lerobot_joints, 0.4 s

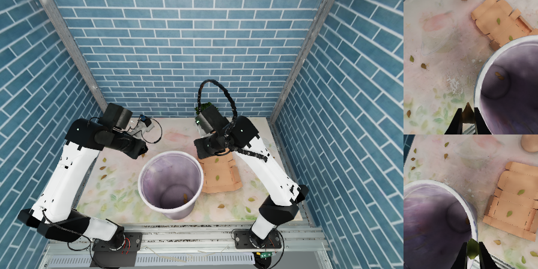R joints 46 95 126 -90 -2 23, 242 -54 342, 33 38 -87, 42 -88 -22, 13. L joints -23 83 112 -90 7 9, 261 167 332, 38 -31 -87, -57 -82 4, 13. Camera -125 -45 883, 64 -2 -77, -1 -100 2
{"right_j1.pos": 45.7, "right_j2.pos": 95.3, "right_j3.pos": 126.1, "right_j4.pos": -90.4, "right_j5.pos": -1.6, "right_j6.pos": 23.3, "right_grip.pos": 14, "left_j1.pos": -23.4, "left_j2.pos": 83.3, "left_j3.pos": 111.8, "left_j4.pos": -89.7, "left_j5.pos": 7.5, "left_j6.pos": 8.7, "left_grip.pos": 14}

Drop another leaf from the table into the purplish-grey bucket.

{"right_j1.pos": 58.2, "right_j2.pos": 93.3, "right_j3.pos": 119.9, "right_j4.pos": -82.1, "right_j5.pos": 4.3, "right_j6.pos": 27.2, "right_grip.pos": 0, "left_j1.pos": -39.0, "left_j2.pos": 72.2, "left_j3.pos": 98.1, "left_j4.pos": -78.4, "left_j5.pos": 4.0, "left_j6.pos": -8.8, "left_grip.pos": 0}
